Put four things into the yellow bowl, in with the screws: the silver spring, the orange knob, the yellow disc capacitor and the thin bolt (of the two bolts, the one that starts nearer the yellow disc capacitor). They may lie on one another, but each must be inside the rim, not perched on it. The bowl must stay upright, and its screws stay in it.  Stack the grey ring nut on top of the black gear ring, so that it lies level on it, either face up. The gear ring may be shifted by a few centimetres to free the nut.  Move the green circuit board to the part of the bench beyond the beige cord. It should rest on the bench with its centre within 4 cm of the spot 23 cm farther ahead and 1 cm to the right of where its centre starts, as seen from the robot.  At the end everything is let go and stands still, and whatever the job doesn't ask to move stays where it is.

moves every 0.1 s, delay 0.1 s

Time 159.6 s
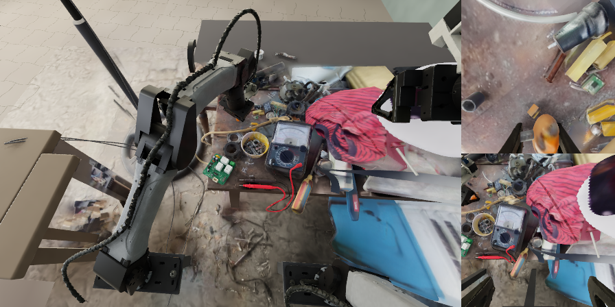C563 R569563303503587549600499496093 L504640359512598514578500437033

L500499500500500500468
L499499500500500500468
L498487498
L497476496
L496465494
L496455493
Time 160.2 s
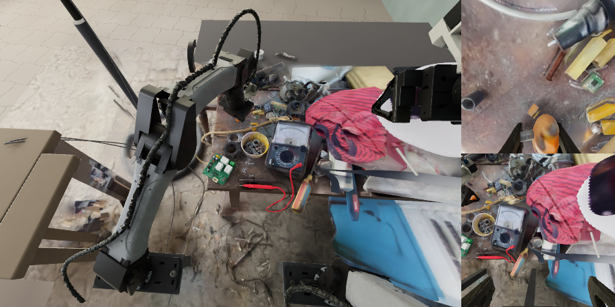C563 R569563303503587549600499496093 L504640358511599513578499437033

L498453497
L499457498503500498490
L499469499
L499480498
L499485499
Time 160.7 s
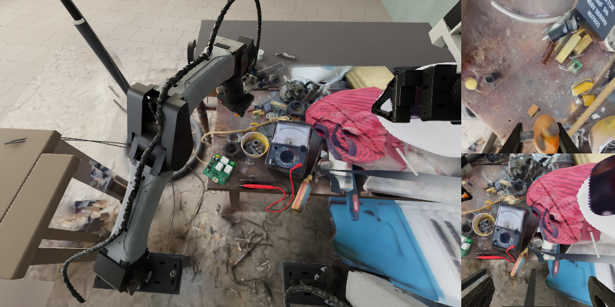C563 R569563303503587549600499496093 L503630357511599513578499437033

L500486500
L500486501
L500486501
L500486502
L501487502
L501490502
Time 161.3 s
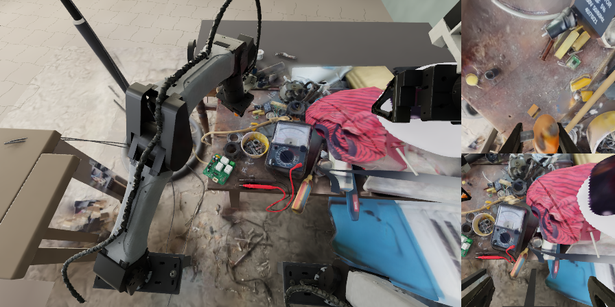C563 R569563303503587549600499496093 L503629356511599513578499437033

L500496501
hold
L499503500
L500503500
L500503500
L500503500
L500503500
L500503500
L500503500
L500503500
L503500491
L506497482
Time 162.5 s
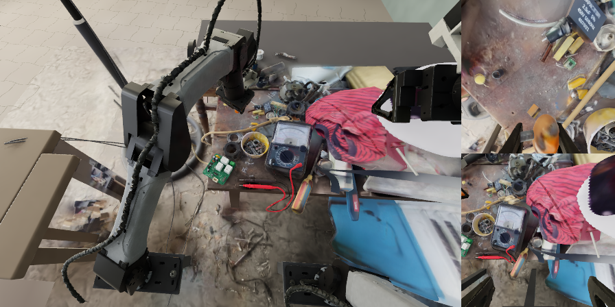C563 R569563303503587549600499496093 L503626357512598515578500437033

L513492463500501500490
L521482451502503499490
L525479452504505498490
L524481462505506497490
L515491478504504498490
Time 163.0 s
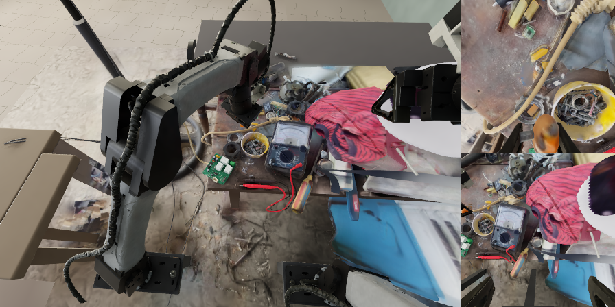C563 R569563303503587549600499496093 L509623339511599511574499433033

L506501487
L504509484501503500490
L507511474501506500490
L508516474502505499490
L512520478503505498490
